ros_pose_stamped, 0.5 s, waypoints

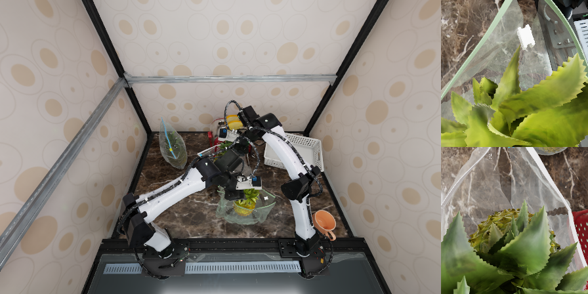R 364 10 274, 8 54 -83, 100 -7 5, 55. L 157 -42 243, -11 -64 -76, -98 18 -1, 46. Camera -126 65 886, 64 -1 -77, -1 -100 0
right_pose: {position: {x: 0.3637, y: 0.0097, z: 0.2745}, orientation: {x: -0.696, y: -0.659, z: -0.226, w: 0.177}}
right_gripper: {position: 0.0552}
left_pose: {position: {x: 0.1566, y: -0.0422, z: 0.2427}, orientation: {x: 0.598, y: -0.723, z: 0.225, w: 0.263}}
left_gripper: {position: 0.0464}

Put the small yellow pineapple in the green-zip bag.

right_pose: {position: {x: 0.3607, y: 0.0002, z: 0.2012}, orientation: {x: -0.684, y: -0.708, z: -0.124, w: 0.123}}
right_gripper: {position: 0.0149}
left_pose: {position: {x: 0.1509, y: -0.0534, z: 0.1789}, orientation: {x: 0.561, y: -0.747, z: 0.216, w: 0.284}}
left_gripper: {position: 0.0015}
